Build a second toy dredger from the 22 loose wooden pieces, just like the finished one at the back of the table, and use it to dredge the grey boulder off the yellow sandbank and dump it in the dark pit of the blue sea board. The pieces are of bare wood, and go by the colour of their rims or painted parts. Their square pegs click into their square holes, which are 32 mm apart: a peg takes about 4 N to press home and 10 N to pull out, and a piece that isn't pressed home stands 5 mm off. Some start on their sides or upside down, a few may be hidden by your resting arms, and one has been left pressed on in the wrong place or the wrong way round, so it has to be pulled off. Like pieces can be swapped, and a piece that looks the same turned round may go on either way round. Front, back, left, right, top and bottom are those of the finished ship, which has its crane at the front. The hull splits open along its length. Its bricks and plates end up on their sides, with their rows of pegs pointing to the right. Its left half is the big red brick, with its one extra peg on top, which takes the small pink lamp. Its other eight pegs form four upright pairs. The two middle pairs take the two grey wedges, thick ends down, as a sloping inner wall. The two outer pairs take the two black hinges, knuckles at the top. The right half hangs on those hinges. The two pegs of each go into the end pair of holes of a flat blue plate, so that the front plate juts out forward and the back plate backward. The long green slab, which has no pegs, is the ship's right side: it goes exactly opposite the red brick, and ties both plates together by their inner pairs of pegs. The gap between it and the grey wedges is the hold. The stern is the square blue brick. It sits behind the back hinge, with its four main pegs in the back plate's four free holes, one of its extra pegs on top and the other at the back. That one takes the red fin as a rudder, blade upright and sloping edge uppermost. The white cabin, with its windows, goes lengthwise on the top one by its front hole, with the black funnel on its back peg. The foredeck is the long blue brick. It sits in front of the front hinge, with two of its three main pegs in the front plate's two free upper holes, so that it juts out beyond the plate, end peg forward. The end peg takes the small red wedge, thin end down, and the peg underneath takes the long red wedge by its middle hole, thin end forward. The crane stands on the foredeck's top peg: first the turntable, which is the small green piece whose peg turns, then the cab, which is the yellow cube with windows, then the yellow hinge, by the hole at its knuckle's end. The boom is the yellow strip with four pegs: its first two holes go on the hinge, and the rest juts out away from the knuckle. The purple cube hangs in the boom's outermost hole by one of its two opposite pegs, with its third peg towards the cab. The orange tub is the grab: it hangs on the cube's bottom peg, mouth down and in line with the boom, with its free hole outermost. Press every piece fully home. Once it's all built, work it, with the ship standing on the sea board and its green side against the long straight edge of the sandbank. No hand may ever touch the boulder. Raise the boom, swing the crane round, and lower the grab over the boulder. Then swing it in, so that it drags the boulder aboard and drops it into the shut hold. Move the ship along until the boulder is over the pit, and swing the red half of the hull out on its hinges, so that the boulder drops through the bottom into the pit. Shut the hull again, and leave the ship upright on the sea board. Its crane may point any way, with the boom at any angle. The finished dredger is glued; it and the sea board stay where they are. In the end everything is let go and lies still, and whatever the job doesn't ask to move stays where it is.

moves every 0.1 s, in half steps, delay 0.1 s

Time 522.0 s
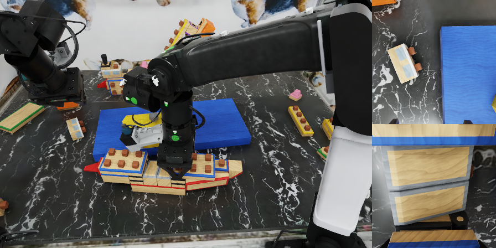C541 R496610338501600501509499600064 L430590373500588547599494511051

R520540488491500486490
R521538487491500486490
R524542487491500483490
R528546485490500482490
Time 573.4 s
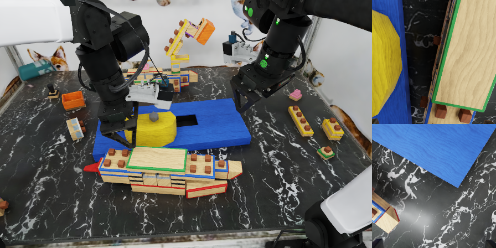C541 R535582361487598517577499564084 L470592349520598500516497401083

R442506483507466513500 L448470522504466499500
R436504480509462514500 L440468522504462499500
R430504477512460517500 L435470521504460499500
R417508465510452518500 L421470524504452499500
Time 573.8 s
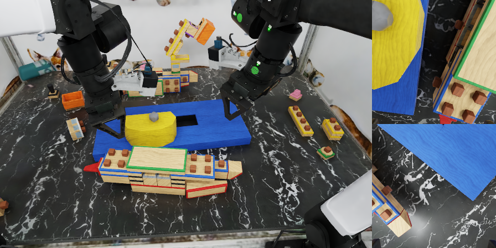C541 R526584356479597516562500579087 L459589354519598505537498407083

R414510459510448521500 L410468527504448499500
R414510459512448522500 L411472520504448499500
R416512455512448522500 L413478513503448500500
R417512451512448522500 L414482506503448500500
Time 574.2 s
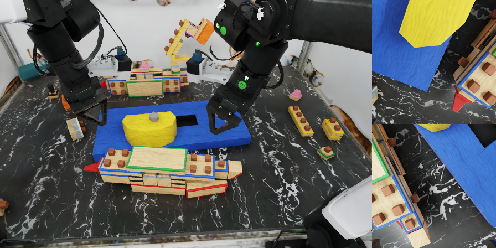C541 R516587349471595513543501590087 L447585359517598511557499418083

R418512449512448522500 L412486502503448500500
R424516452510452524500 L419492497500452500500
R433518457509458522500 L432494496500458500500
R443518464509464520500 L446498492500466500500
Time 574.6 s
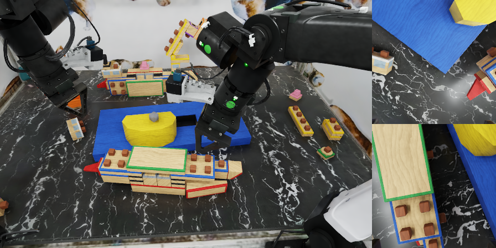C541 R507592340462592507519501598087 L434583361514598516576500436083

R453510477507472518500 L462498491501474501500
R463500487507482515500 L466502489503476500500
R473492493506488514500 L467502491503478500500
R480492495503490511500 L469504492503480500500
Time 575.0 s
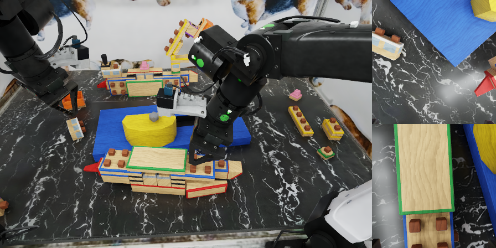C541 R503593339458591506513499599087 L429584360511598516583499444083

R483492495502492510500 L472502495506482500500
R484494493500492508500 L476502496506484500500
R486496495500494508500 L476502496506484500500
R486496495500494508500 L477500500506484500500
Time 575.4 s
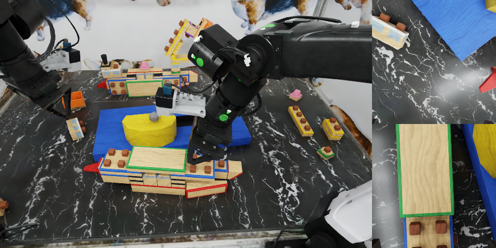C541 R503593339458590506512499599087 L426585359510598516586499449083

R486496495500494508500 L480502500506486500500
R486496495500494508500 L484500502506488500500
R487496493500494508500 L489498500506492500500
R489496495502494507500 L492496500506494500500
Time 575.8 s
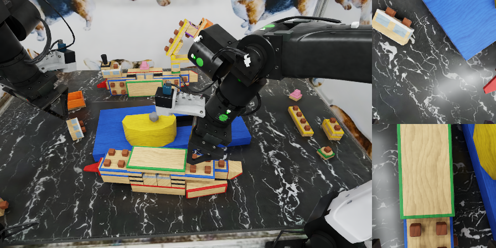C541 R503593338457590506511499599087 L424586359510598516588499452083

R491496494500496506500 L494496500506494500500
R491496494501496504500 L494496500506494500500
R491496494501496504500 L494496500507494501500
R491496494501496504500 L494496500506496500500
R493496496501496504500 L494496500506496500500
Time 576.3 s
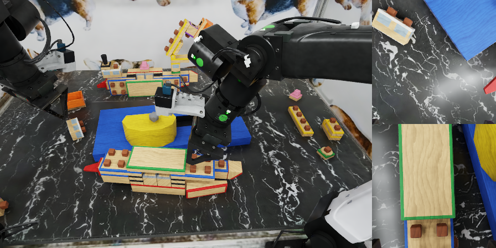C541 R502593338456590506511499599087 L424586359510598516588499453083

R493496496501496504500 L494496500506496500500
R493498496 L494496500506496500500
R493498496 L494496500506496500500
R493498496 L494496500506496500500
R494498497 L494496500506496500500
R494500497 L494496500506496500500
R494498497
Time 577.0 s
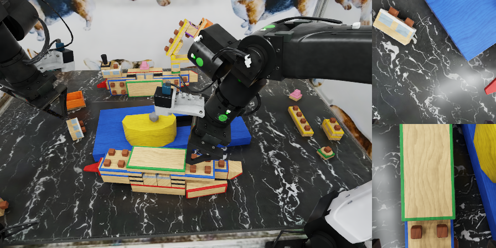C541 R502593338456590506511498599087 L423585359510598518588500453083

R494498497
R494498497
R494498497
R494498497
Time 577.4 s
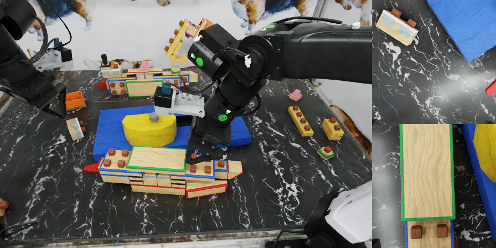C541 R502593338456590506511498599087 L423585359510598519589500454083

R496500496
R497500497
hold
hold
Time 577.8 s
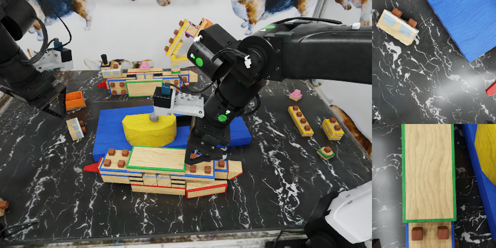C541 R502593338455589506509498600087 L423585359509598519589500454083

hold
L501500499
L501502499
L501502499500500497500
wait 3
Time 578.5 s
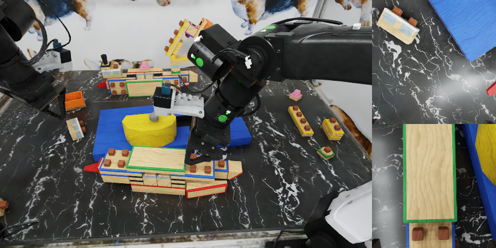C541 R502593338455589506509498600087 L423585359509598519589500455083

L504500501
L506500500
L504500499
L504500499
L504500499
L504500499
L504500499
L506500500
L504500501
L503500500
hold
hold
hold
L504500501
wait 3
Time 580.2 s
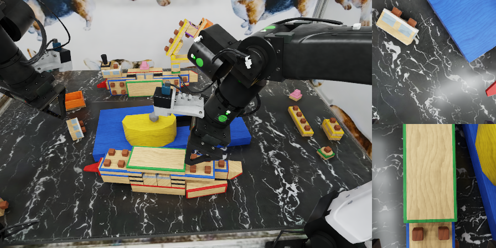C541 R502593338455589506509498600087 L423585359510598519589499455083

R489518500
R476534502
R466548501
R462550505497502500500
R469542509
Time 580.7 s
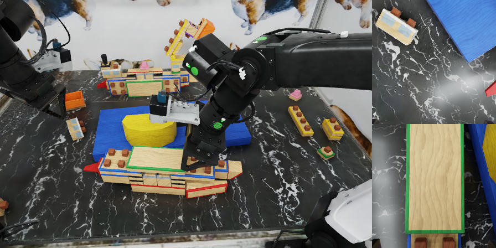C541 R498598337454589504507499600087 L423585359510598519589499455083

R475534512
R478528512
R480528509
R485528507
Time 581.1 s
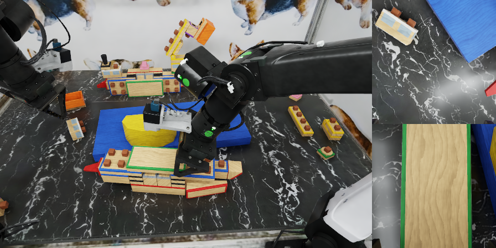C541 R495603337453588504507500600087 L423585359510598519589499455083

R487526507
R490524507
R489526509501504496500
R493524507501504496500
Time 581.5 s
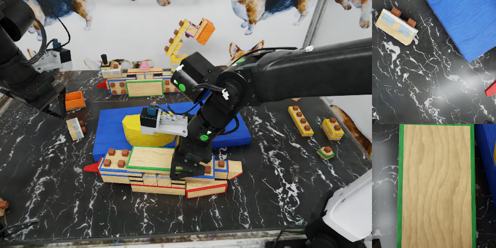C541 R493605337452588504507500600087 L423585359510598519589499455083

R494522506500504494500
R496518507500506494500
R496516507501504496500
R499514507501504496500
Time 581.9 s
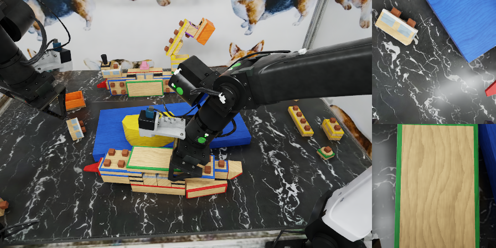C541 R492606338452588503507500600087 L423586359510598519589499455083

R500512506501504496500
R501512504500504494500
R501512504500504494500
R501512504500504494500
R501512504500504494500
R501512504500504494500
R501512504500504494500
R501510504500504494500
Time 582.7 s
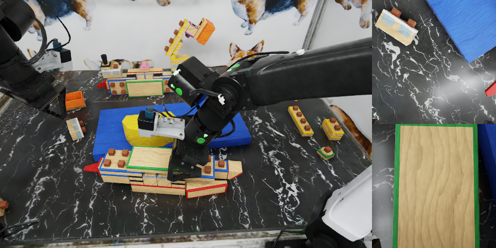C541 R492607338453588504507500600087 L423585359510598519589499455083

R501506504
hold
hold
hold
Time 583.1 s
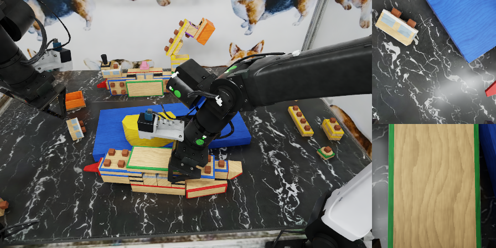C541 R493608338454589504508499600087 L423585359510598519589499455083

R499498501500502500460
R499498501500502500460
R499498501500500500460
R499498501500500500460
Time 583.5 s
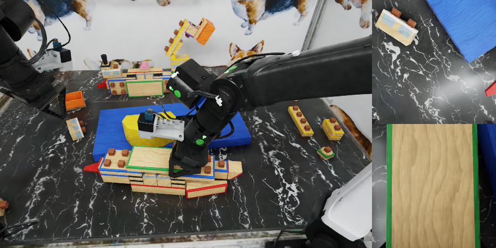C541 R493608338455589505509499600064 L423585359510598519589499455083

R499498501500500500460
R499498501500500500460
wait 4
R485472507504498510490
R471444513509498517490
R462430516510498521490
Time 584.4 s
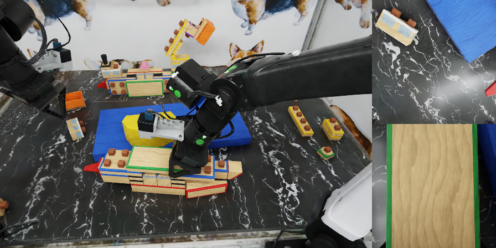C541 R493608338455589504509500600064 L423585359510598519589499455083

R463412515510498521490
R462396516510496524490
R458374518512496528490
R456360519513494532490
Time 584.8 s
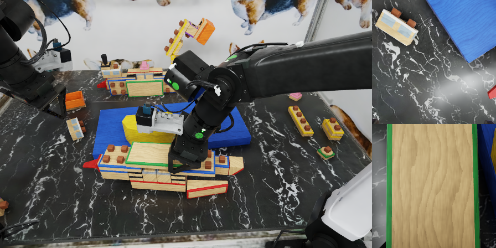C541 R492602339456590505509500600064 L423585359510598519589499455083

R461376515512494531490
R463370512512492539490
R465364505512488545490
R469372503512488545490
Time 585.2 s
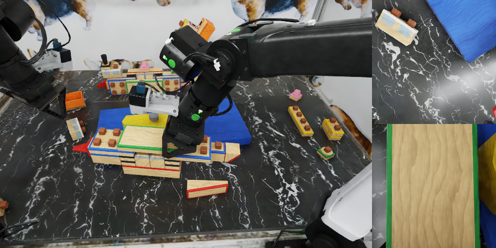C541 R490591340451587505509499600064 L423585359510598519589499455083

R465358505516484552490
R462350505519482558490
R463344503521478562490
R465338502524476565490
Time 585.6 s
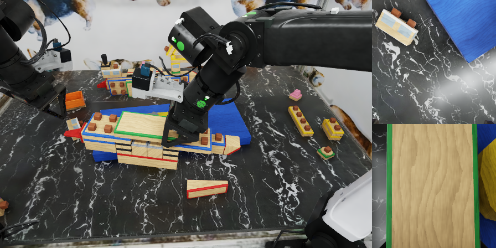C541 R490584341443582505507499600064 L423585359510598519589499455083

R465358499524478556490
R466356498525478558490
R467354496528476560490
R470344499532476564490
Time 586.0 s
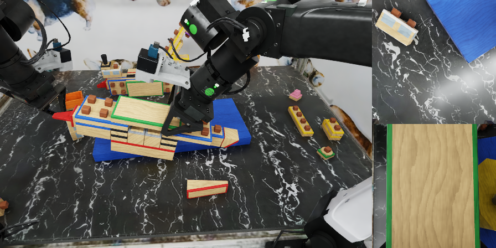C541 R490577341435576503504499600064 L423585359510598519589499455083

R469354501534478560490
R467352496535476562490
R472352492538472562490
R477348492539472563490
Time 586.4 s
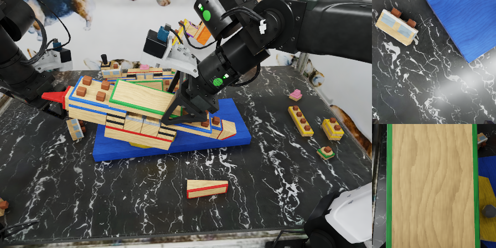C541 R490569341427568504500494600064 L423585359510598519589499455083

R483346489542472566490
R484346485544470564490
R487354479545468563490
R490362476545468560490
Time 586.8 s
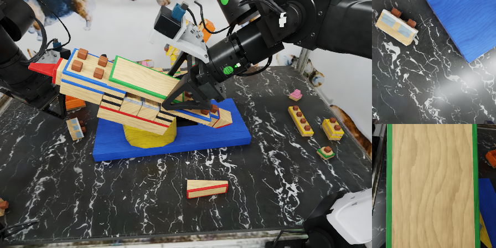C541 R490559341416554506496484599064 L423585359510598519589499455083

R494366475548468557490
R498368473551468557490
R499368472552468556490
R502370469553468554490
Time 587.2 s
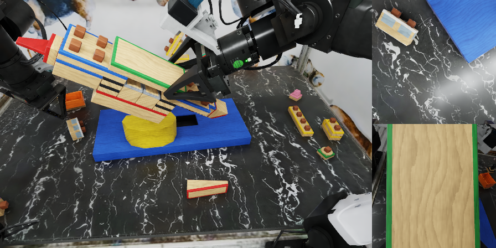C541 R491554341411545505493476597064 L423585359510598519589499455083

R505372466555468553490
R508374463556468551490
R511380463557468550490
R512382462559468548490
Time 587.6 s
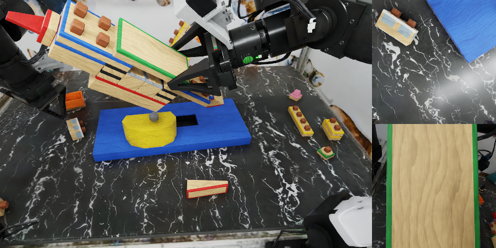C541 R493547340405533503490463592064 L423585359510598519589499455083

R515388459560468547490
R516392457560470544490
R518398456562470543490
R519400454560470541490
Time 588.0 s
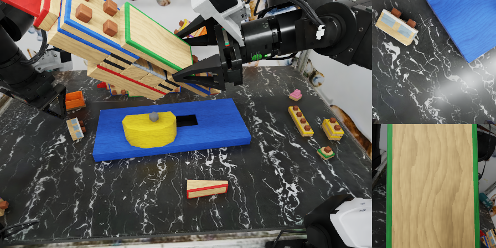C541 R494543339403524501489452587064 L423585359510598519589499455083

R520408456562472540490
R520412456561474537490
R522418454563474536490
R523420456563474533490
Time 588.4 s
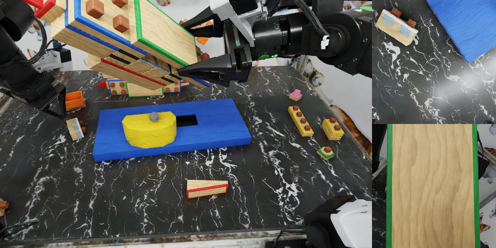C541 R496539337401515497489440579064 L423585359510598519589499455083

R525426457564476531490
R523432459564478529490
R523440459564480529490
R523444461563480527490
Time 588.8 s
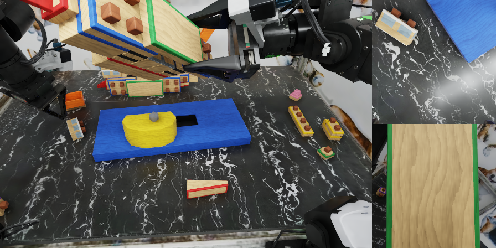C541 R498537336401507492489426566064 L423585359510598519589499455083

R523448464563482524490
R523450467563484524490
R521458470563484522490
R521466473561486520490
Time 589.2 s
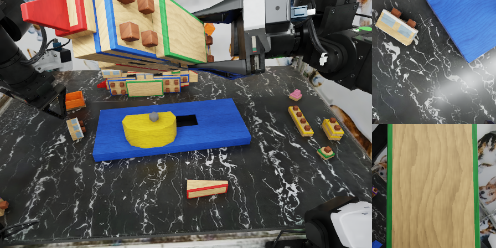C541 R500536335401502487491415553064 L423585359510598519589499455083

R519470480561488520490
R518476484560490519490
R514484494558492517490
R513488501558494515490
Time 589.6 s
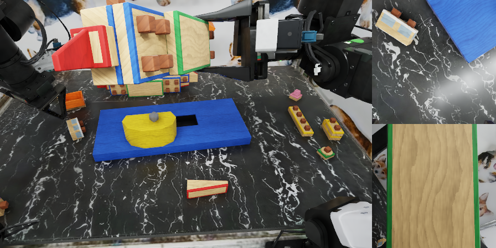C541 R502537335402500482493407537064 L423585359510598519589499455083

R510496510558496515490
R507504518557498516490
R502518530555500515490
R496524541555504515490
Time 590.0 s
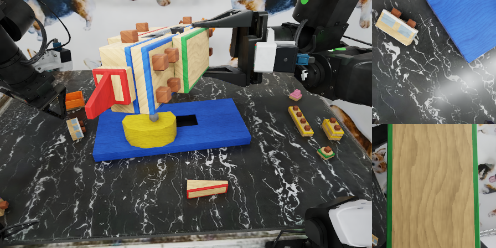C541 R501542339402499479496403523064 L423585359510598519589499455083

R495522543553506515490 L520478505501500501489
R494520538548508513490 L538456512503498503489
R494516535543508513490 L551440516503498506494
R494516535538510512490 L555444509502492507489
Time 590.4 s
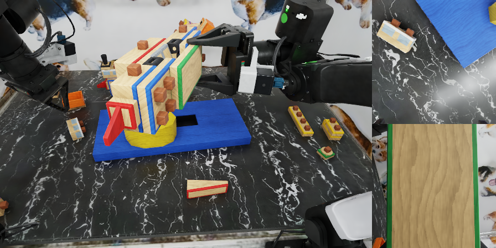C541 R499550346402499479498401511064 L429579363512596524588501452073

R489518537534512511490 L554454499497488509489
R489520537531512511490 L554462493494486509493
R488522536530514509490 L556462491497484509488
R488524536527514509490 L555464489500484508488
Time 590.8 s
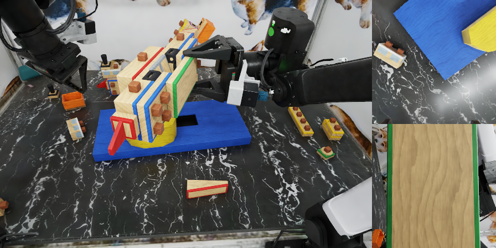C541 R498558352402499481500400505064 L442570364510596525588503452057

R486524531526514508490 L555466486502484507494
R488526524526510508490 L555468483503484506489
R490528516526510508490 L556468482503482506489
R492530511524508507490 L558470481504484504493
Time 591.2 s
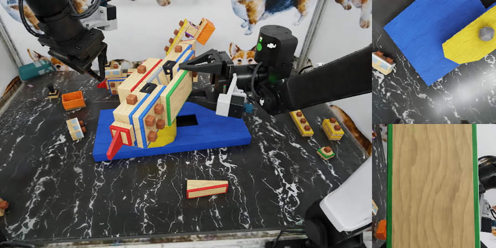C541 R495569357401500486499400504064 L457562362510595529588505453041

R494510506524506509490 L558472478506484503500
R497486503524504509490 L555474475509482503500
R501470499526504511490 L558474475509482503500
R501464496524502509490 L534484485506484503500
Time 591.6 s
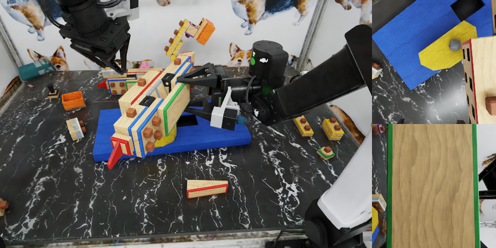C541 R495573358401500487499400503064 L468557359512593534589505454040

R501466496520502508490 L532486487508484500500
R501468496519502507490 L535486484508484497500
R501470496519502507490 L553474482514484494500
R501470496519502507490 L544482486510488496500
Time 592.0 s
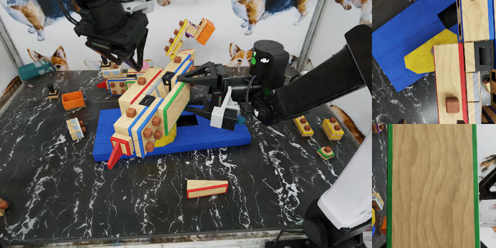C541 R495573358401500487500400502064 L479553354516591539590503456040

R501468496519502507490 L539486482510486496500
R501470496519502507490 L535490478508486497500
R501470496519502507490 L541484475511486494500
R501470496519502507490 L536486477508488494500
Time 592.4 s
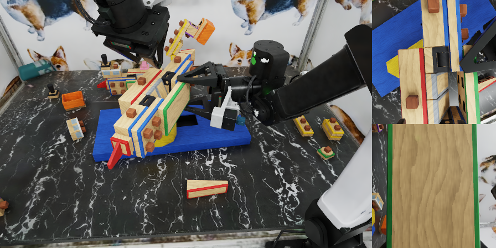C541 R495573358401500487500400501064 L487551350520589542591500458040

R501468496516502507490 L519498480507486498500
R501470496516502507490 L508506483504486501500
R501470496516502507490 L501512484504488504500
R501468496516502507490 L501512484503490506500
